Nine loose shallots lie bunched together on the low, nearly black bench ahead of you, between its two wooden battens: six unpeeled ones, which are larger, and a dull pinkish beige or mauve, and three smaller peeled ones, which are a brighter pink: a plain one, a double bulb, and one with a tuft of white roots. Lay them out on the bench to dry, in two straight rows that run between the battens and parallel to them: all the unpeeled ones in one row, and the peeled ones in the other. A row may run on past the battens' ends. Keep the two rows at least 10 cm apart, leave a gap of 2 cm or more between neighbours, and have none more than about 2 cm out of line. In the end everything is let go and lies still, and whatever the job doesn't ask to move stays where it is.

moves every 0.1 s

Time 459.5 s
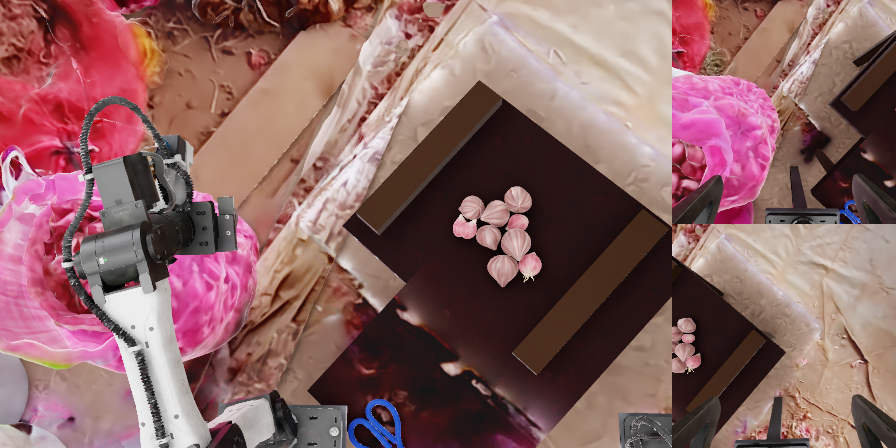C572 R586742318502590544600500494094 L406744322501591542600500497094

R491507503498502500500
R482514506497503501500
R472522510495505502492
R471524513495509501492
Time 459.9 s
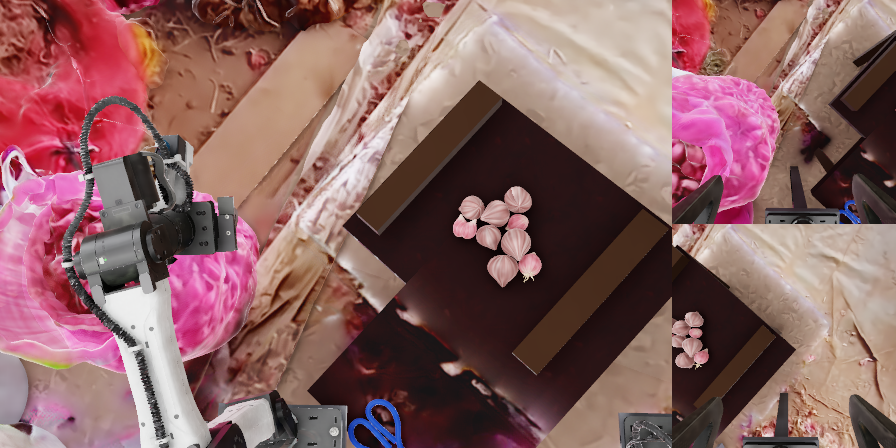C572 R578747319500592540600502496089 L406744322501591542600500497094

R472525515495511501495
R484517513497511500500
R485518512497512500494
R481519513497512500494
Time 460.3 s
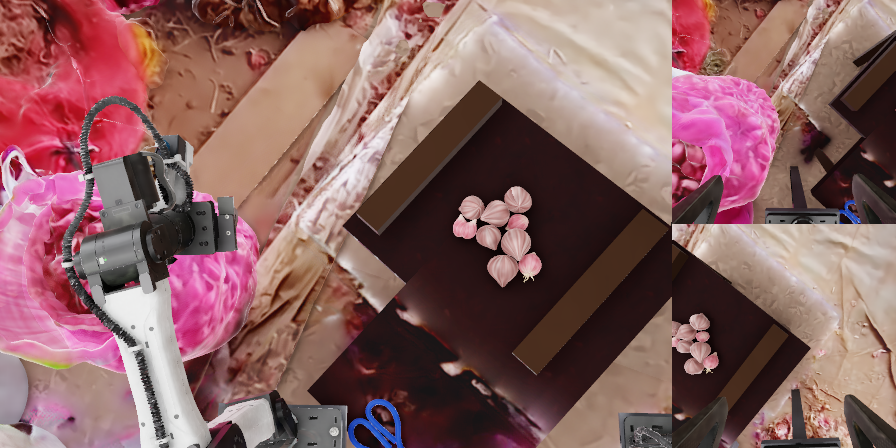C572 R569753322501594535599503490082 L406744322501591542600500497094

R472525514495511500500
R479521512496510500500
R480521512497511500494
R479521512497512500494
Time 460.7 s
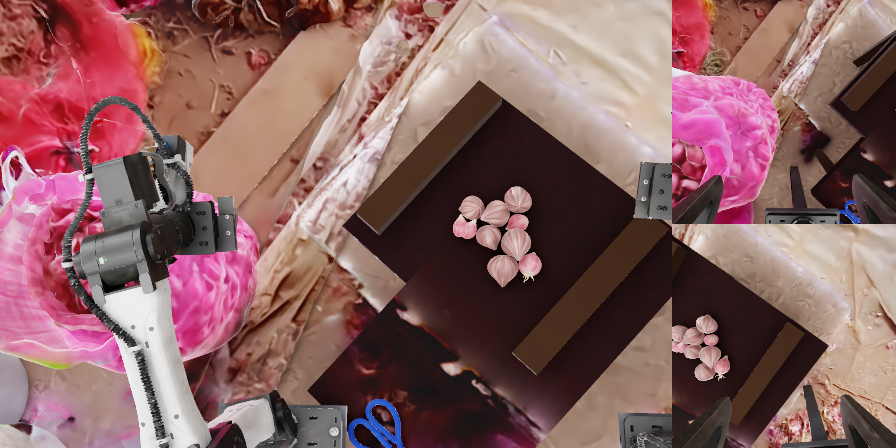C572 R560760326501595530599504484076 L406744322501591542600500497094

R472525514495511500500
R479522512496510499500
R479521512496511499494
R477519512497511499494
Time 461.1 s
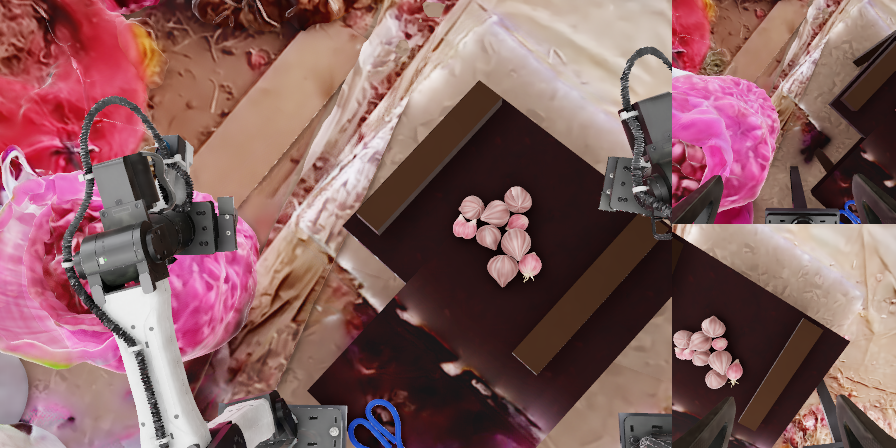C572 R551768329502597523597503477071 L406744322501591542600500497094

R471522514496511500500
R477516513498509500500
R477513515499510500494
R475513515499510500494
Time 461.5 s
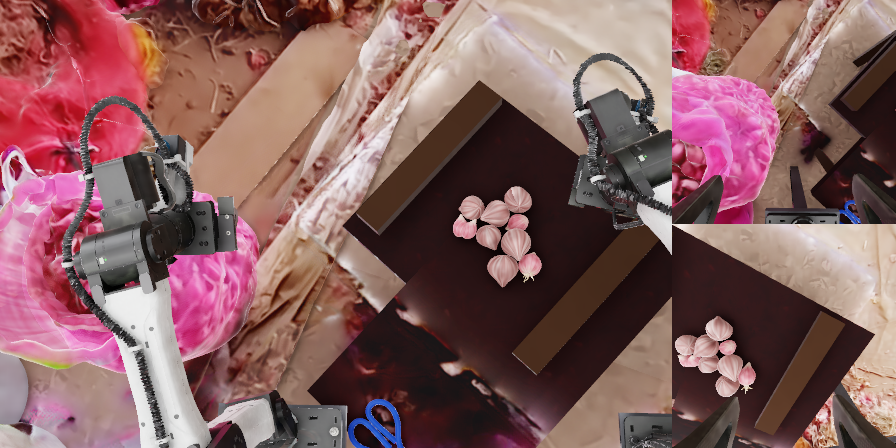C572 R543776332503599517596502471065 L406744322501591542600500497094

R469517517497510500500
R476515513497508500500
R476516512497509500500
R474517511497509501500
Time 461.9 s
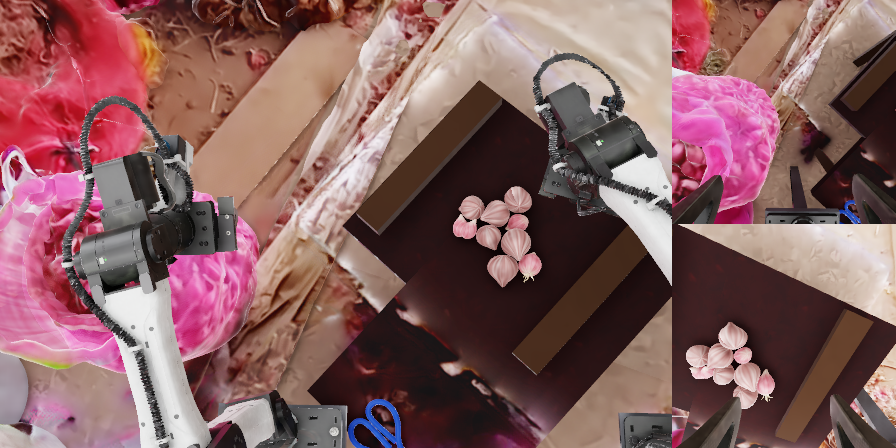C572 R534783336504599513594501465064 L406744322501591542600500497094

R467521512495509501500
R473519508495508501500
R474520507495508502500
R474521507494509502500
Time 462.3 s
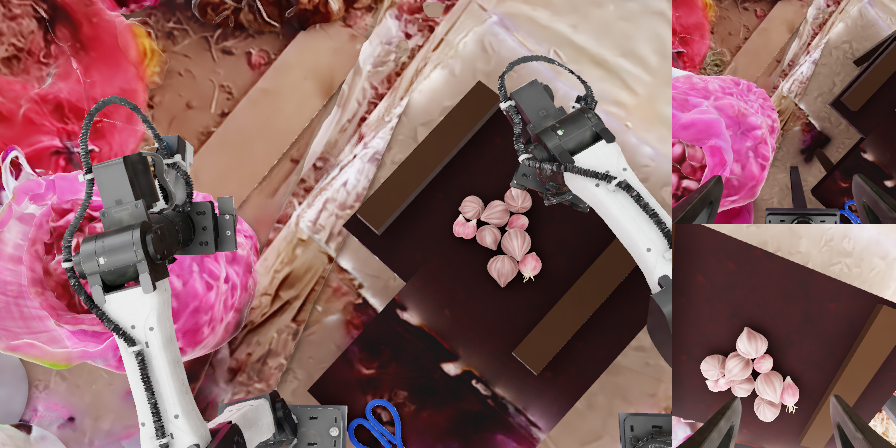C572 R525790340503600509591501459064 L406744322501591542600500497094

R470523509494508502500
R473522505494507501500
R482521499494506501500
R489518498494506501500
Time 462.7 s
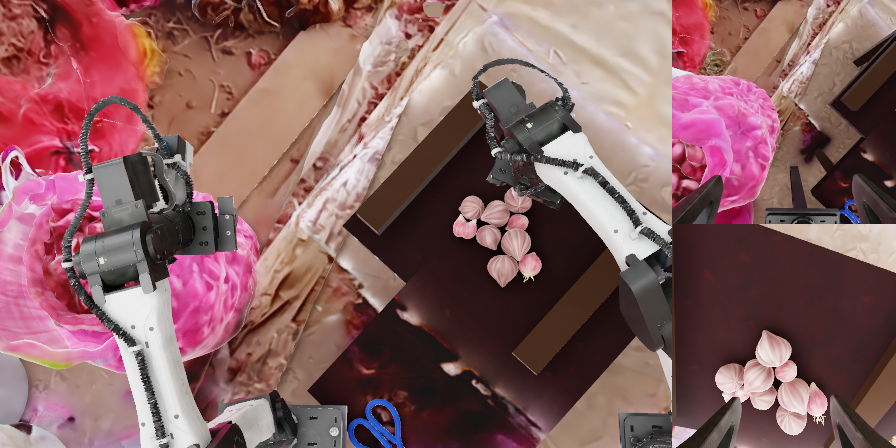C572 R518797342502600504589500454064 L406744322501591542600500497094

R492517499495506501500
R492517500496505501500
R493515500496504501500
R494512500497503500500
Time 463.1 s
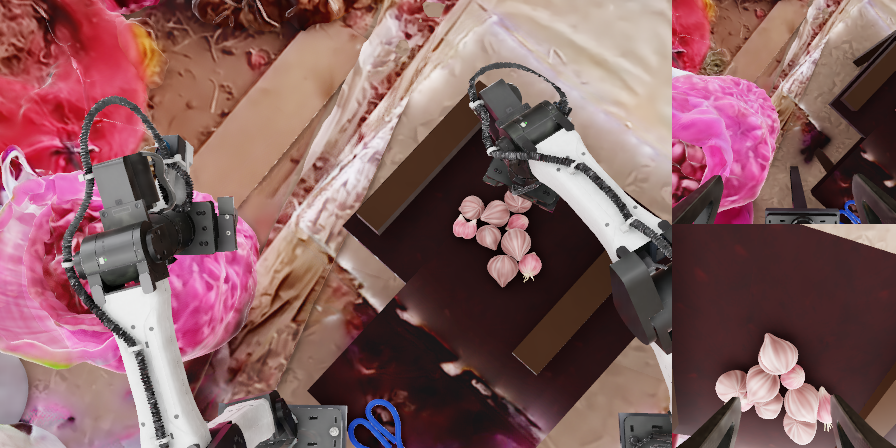C572 R517802343501600502587500451064 L406744322501591542600500497094

R494512499496503500500
R494511499497503500500
R494510499497503500500
R495509498497503500500
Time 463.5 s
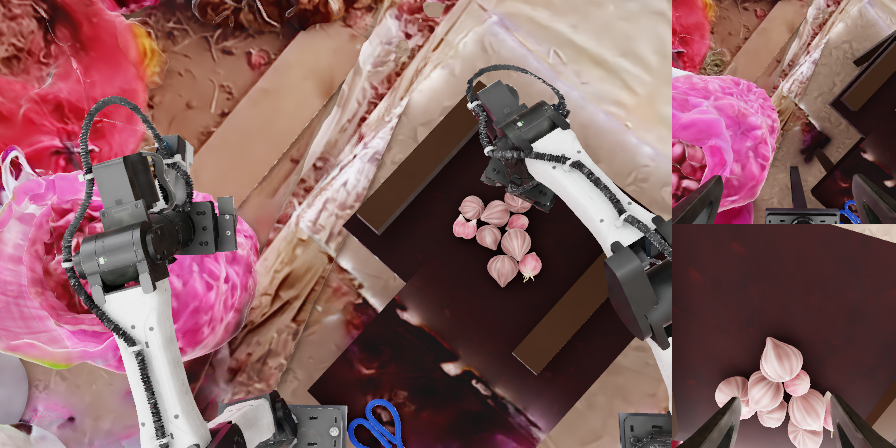C572 R516805343500600501586500449064 L406744322501591542600500497094

R496508498497502500500
R496506497497501500500
R497504497
R498503497
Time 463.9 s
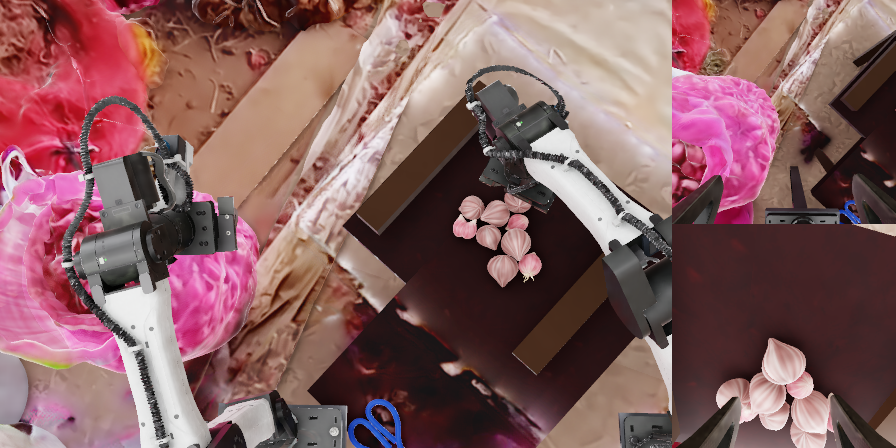C572 R515805343500600500586500448064 L406744322501591542600500497094

R498503497497501499500
R498503497497501499500
R499503496497501498500
R501502494497501498500
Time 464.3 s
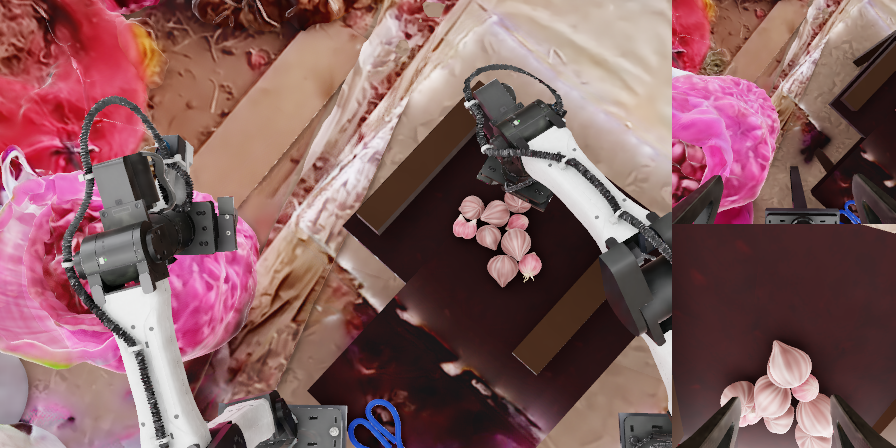C572 R514806344499600500585501448064 L406744322501591542600500497094

R502500493498500498500
R503499494
R503499495
R503499497
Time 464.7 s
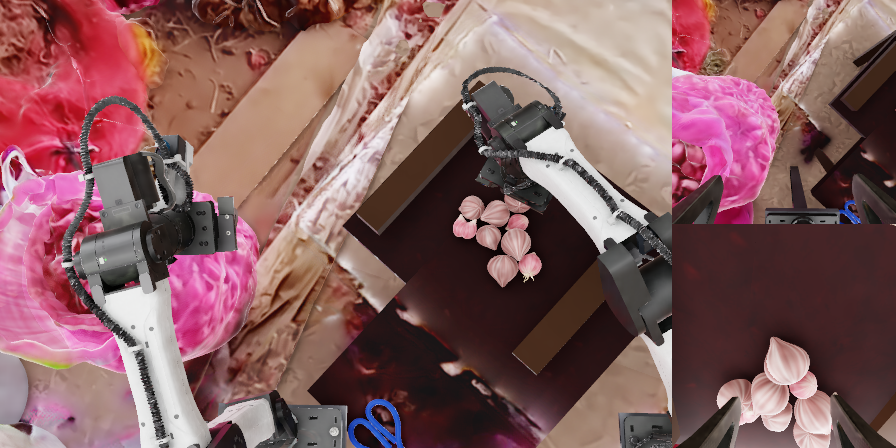C572 R514806343500600499585499448064 L406744322501591542600500497094

R502499498
R502499499
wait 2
R501509501
R500520501
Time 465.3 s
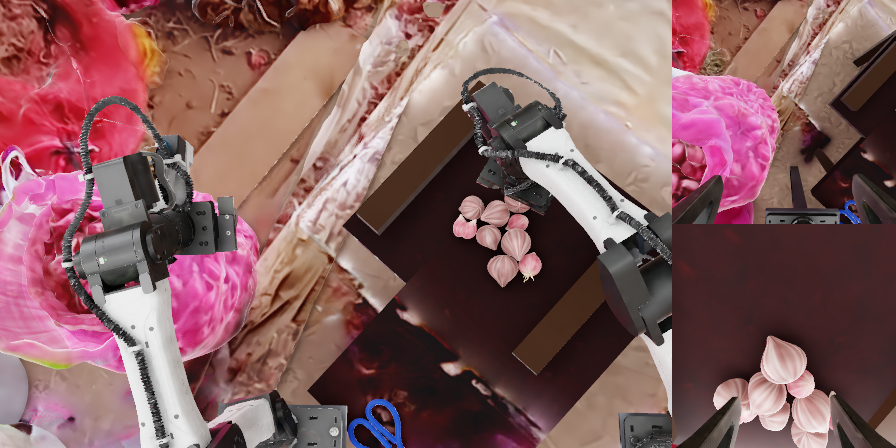C572 R515807342501600497585498448064 L406744322501591542600500497094

R500531501
R498538505
R496535508503500501500
R495532510503500502500
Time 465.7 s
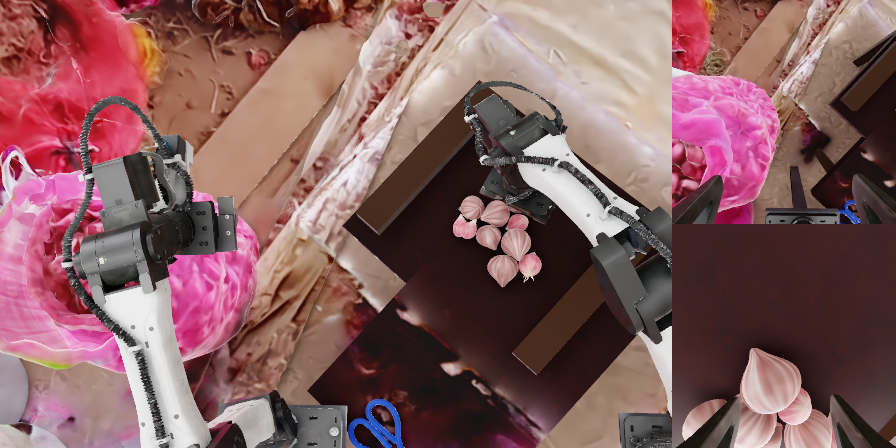C572 R516815341502600495585495448064 L406744322501591542600500497094

R495522510503500502500
R496514509503500502500
R497510507503500502500
R498510506
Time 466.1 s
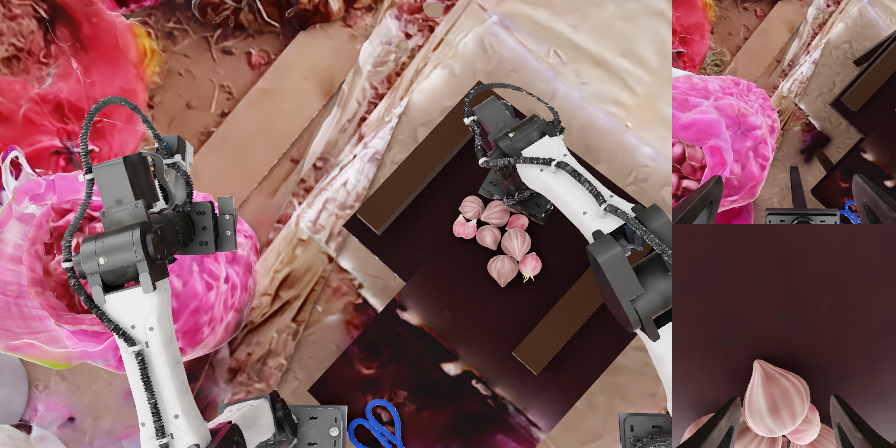C572 R515818341502600496585497448064 L406744322501591542600500497094

R498509505
R498508506
R498507505
R499506503
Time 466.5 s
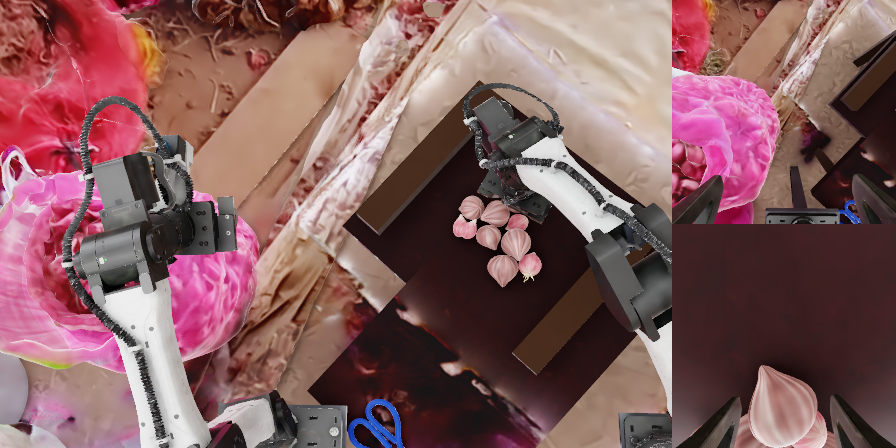C572 R514819343500600498585499448064 L406744322501591542600500497094

R500505501500500500495
R501503500500500500495
R501501500500500500493
R501499500500500500493
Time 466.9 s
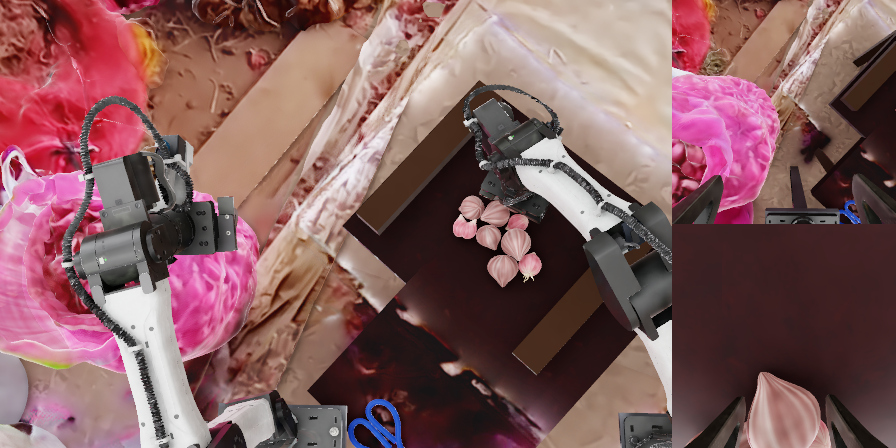C572 R514820343500600498585499448056 L406744322501591542600500497094

R500498500500500500493
R500498500500500500493
R500498500500500500493
R500498500500500500493
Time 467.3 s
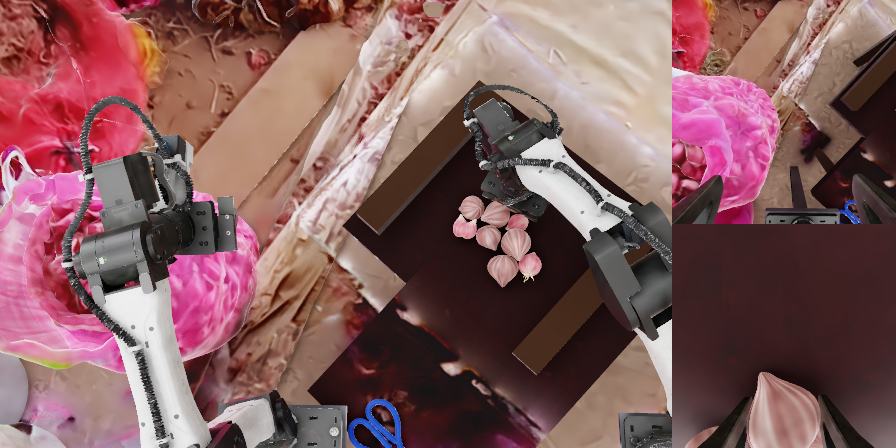C572 R514820343500600498585499448046 L406744322501591542600500497094

R500498500500500500493
R500499500500500500493
R500499500500500500495
R500499500500500500495
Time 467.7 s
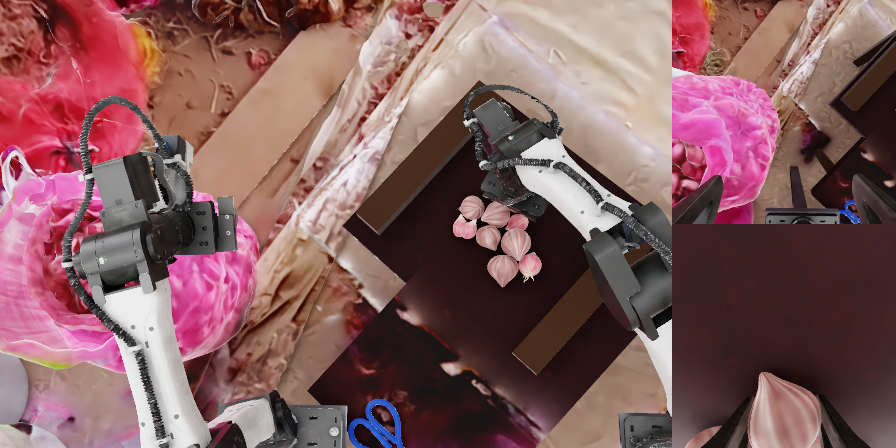C572 R514820343500600498585499448044 L406744322501591542600500497094

R500487500500500500506
R500476500
R506457500500495500500
R511441499500490500500
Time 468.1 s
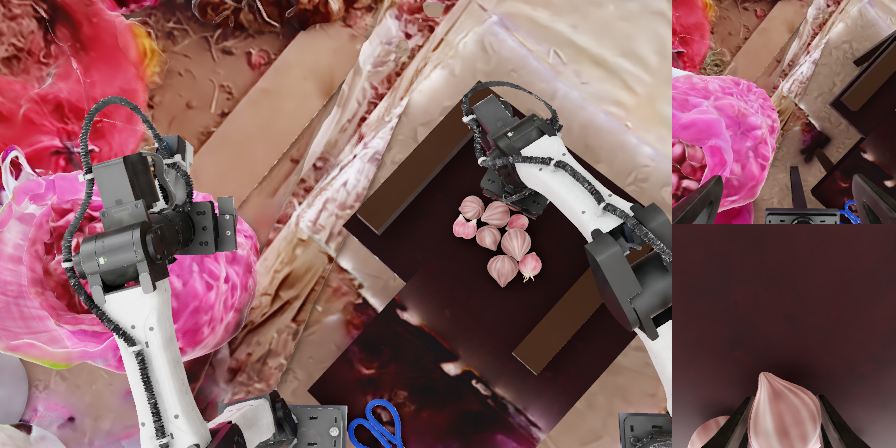C572 R514817343501600497586498449044 L406744322501591542600500497094

R525444496500485500500
R539450495501481500500
R544461495501482500500
R548476492500480500500
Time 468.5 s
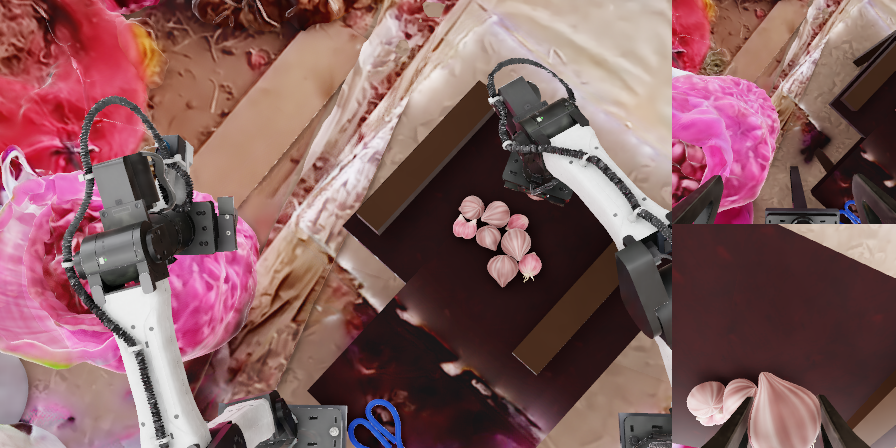C572 R524806343500600498593499462044 L406744322501591542600500497094

R547485490499478499500
R543488491500478500500
R541491497503478501500
R540494500505477502500
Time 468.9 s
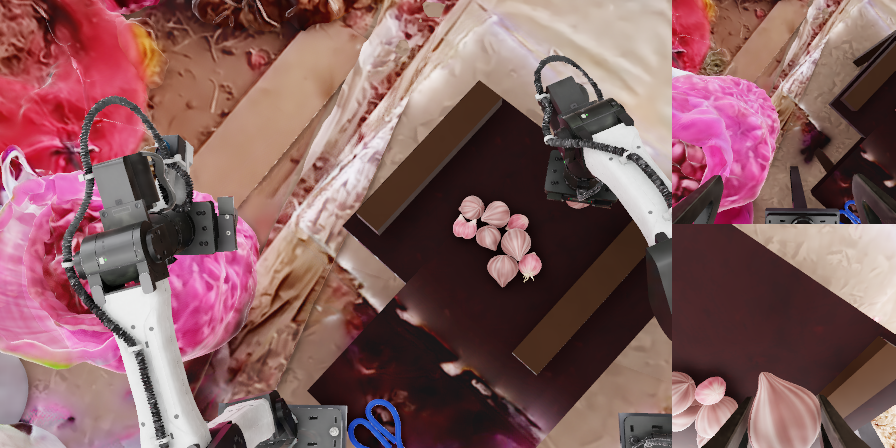C572 R538807339502600492598496480044 L406744322501591542600500497094

R535496503506478503500
R524503507506480503500
R512507509507483503500
R504510509507485502500
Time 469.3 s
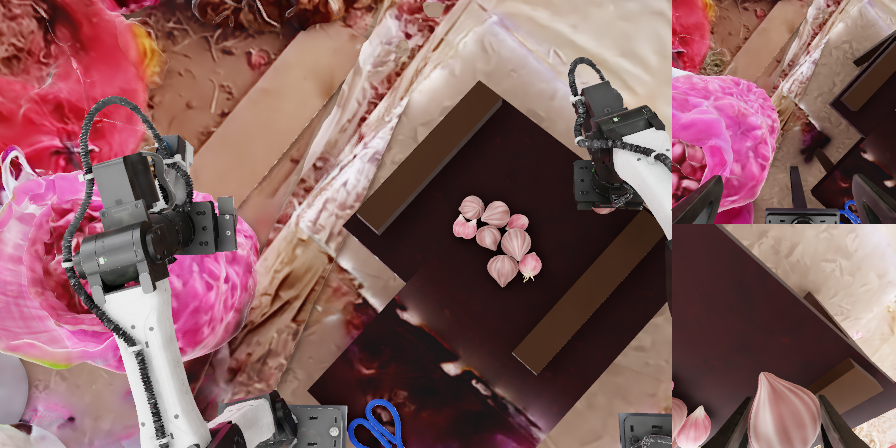C572 R546811338502600492600498497044 L406744322501591542600500497094

R502509508507488502500
R503507509506491502500
R503506509506494502500
R503505509505496501500
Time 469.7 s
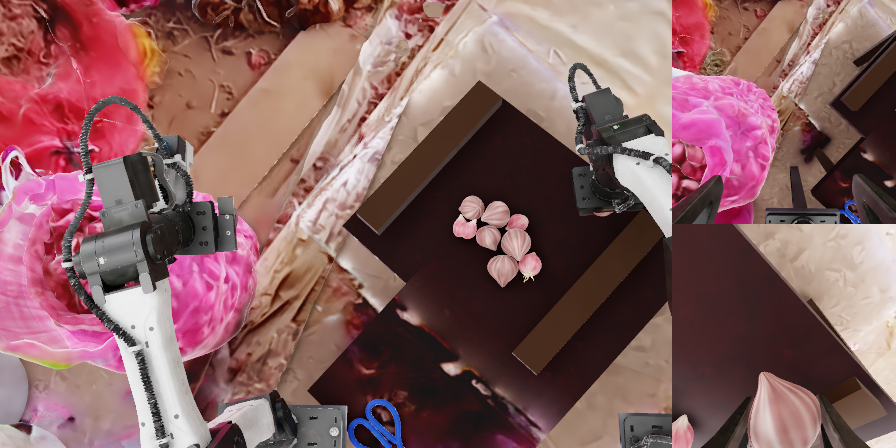C572 R547815338501600495600499505044 L406744322501591542600500497094

R502506507504498501500
R502507506504499501500
R502509505
R502509504
